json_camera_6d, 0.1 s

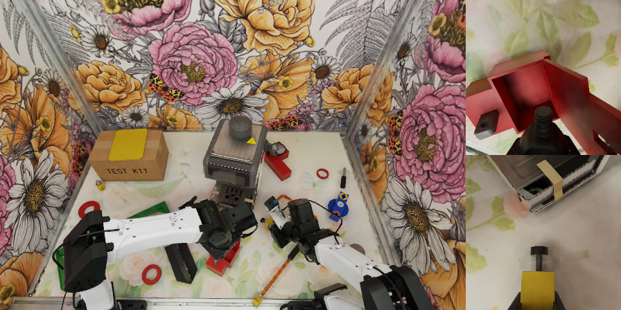R 135 239 878, -41 9 91, 78 -47 40, 22. L -20 269 787, 11 48 87, 70 -66 28, 33. Camera 883, -1 -64 -77
{"right": {"position": [0.135, 0.239, 0.878], "rotation": [-0.465, -0.876, -0.124, 0.784, -0.473, 0.401], "gripper": 0.022}, "left": {"position": [-0.020, 0.269, 0.787], "rotation": [-0.708, -0.575, 0.410, 0.698, -0.661, 0.276], "gripper": 0.033}}

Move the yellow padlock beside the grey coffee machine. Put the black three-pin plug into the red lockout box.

{"right": {"position": [0.127, 0.218, 0.875], "rotation": [-0.443, -0.874, -0.200, 0.789, -0.486, 0.377], "gripper": 0.016}, "left": {"position": [-0.022, 0.269, 0.788], "rotation": [-0.706, -0.578, 0.409, 0.700, -0.657, 0.280], "gripper": 0.027}}
